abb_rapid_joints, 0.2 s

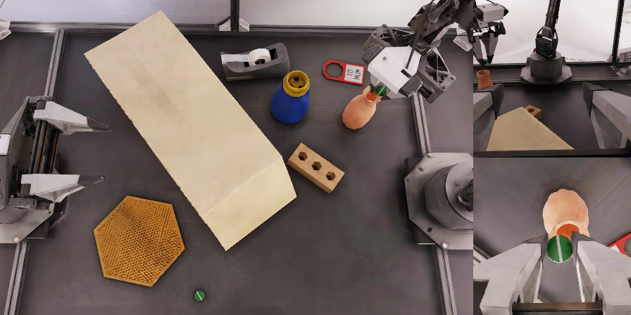R joints -54 -16 33 12 76 -101, 183 -280 171, -16 14 -98, 71 70 -1, 18. L joints 0 -58 69 2 -15 -1, 0 177 317, -1 -100 5, -100 1 -1, 61. Camera -148 -5 773, 30 0 -95, 1 -100 1
T_ROB_R: MoveAbsJ [-53.8,-16.1,33.1,11.9,76.2,-101.4], vmax, fine, tool0;
T_ROB_R: g_MoveTo 18.4;
T_ROB_L: MoveAbsJ [0.2,-57.5,69.3,1.8,-14.7,-1.0], vmax, fine, tool0;
T_ROB_L: g_MoveTo 60.6;

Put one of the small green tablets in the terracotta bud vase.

T_ROB_R: MoveAbsJ [-54.9,-14.3,34.6,12.7,71.6,-100.0], vmax, fine, tool0;
T_ROB_R: g_MoveTo 4.1;
